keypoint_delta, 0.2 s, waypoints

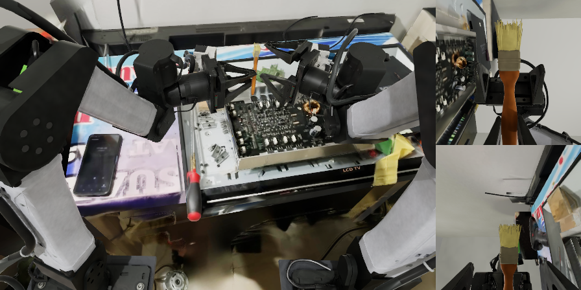R 104 377 478, -78 2 62, 1 100 -2, 75. L 60 376 428, 96 1 28, 1 -100 2, 16. Camera 554, 0 82 58, 100 1 0

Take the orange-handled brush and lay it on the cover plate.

R485498507504495504503504504 L501500501501517490501486491
